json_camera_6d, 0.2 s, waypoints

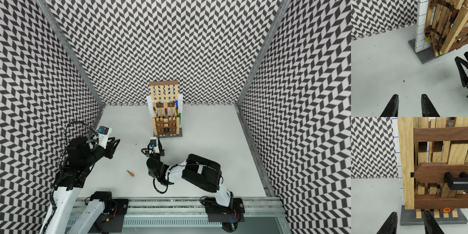R -114 128 814, -5 -78 62, 100 -4 4, 30. L -297 115 708, 33 -35 88, 93 30 -23, 25. Camera 887, -1 -63 -77
{"right": {"position": [-0.114, 0.128, 0.814], "rotation": [0.010, -0.620, -0.785, 0.999, -0.036, 0.040], "gripper": 0.030}, "left": {"position": [-0.297, 0.115, 0.708], "rotation": [0.177, -0.890, -0.421, 0.926, 0.295, -0.235], "gripper": 0.025}}

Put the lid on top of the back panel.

{"right": {"position": [-0.115, 0.126, 0.815], "rotation": [-0.004, -0.618, -0.786, 0.998, -0.046, 0.030], "gripper": 0.029}, "left": {"position": [-0.293, 0.118, 0.706], "rotation": [0.177, -0.879, -0.443, 0.913, 0.315, -0.261], "gripper": 0.025}}
